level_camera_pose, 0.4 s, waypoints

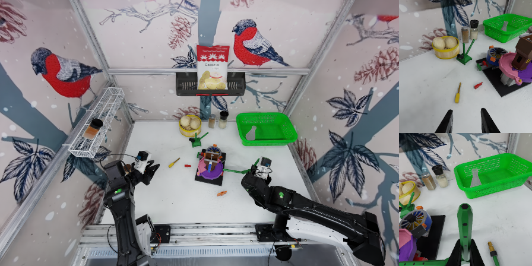R 266 692 369, 14 35 92, 97 14 -20, 10. L -207 673 375, 52 37 77, 82 1 -57, 31. Camera 901, 0 76 65, 100 -1 0
R566673342514535592597514480010 L448668344552537577582501443031

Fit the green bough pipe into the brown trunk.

R565671344515525596596517480000 L448668344552537577582501443030
